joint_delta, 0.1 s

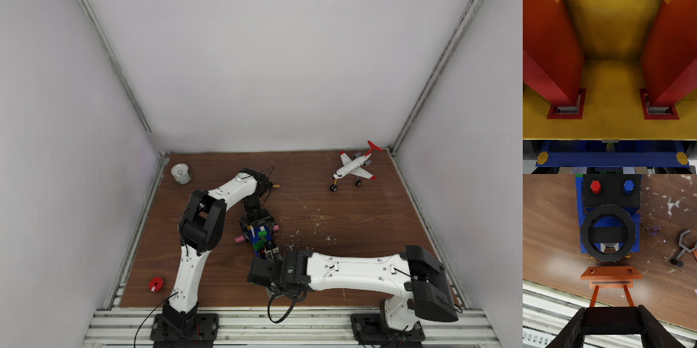R joints 78 96 73 -58 13 57, 105 13 99, 25 9 -96, 34 -94 0, 52. L joints -30 129 103 -84 23 -45, 276 76 47, -48 -17 -86, 34 -94 0, 72. Camera -110 37 879, 64 3 -77, 1 -100 -4

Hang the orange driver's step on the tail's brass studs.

R492506505508502492489 L500505504496502498490
